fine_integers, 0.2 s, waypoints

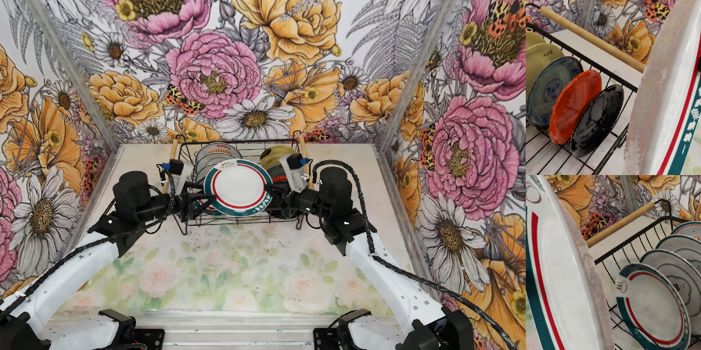R 306 -83 300, 51 84 -20, 80 -54 -25, 4. L 302 77 278, 45 -87 -21, -80 -50 33, 50. Camera -128 -66 882, 63 0 -77, 0 -100 0
30624,-8296,29974,-18373,-7373,-12896,386,30184,7689,27787,18213,-7147,11933,4960

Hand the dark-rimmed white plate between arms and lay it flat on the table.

30688,-8311,29941,-18379,-7360,-12903,0,30940,7392,28864,18195,-6944,12292,728
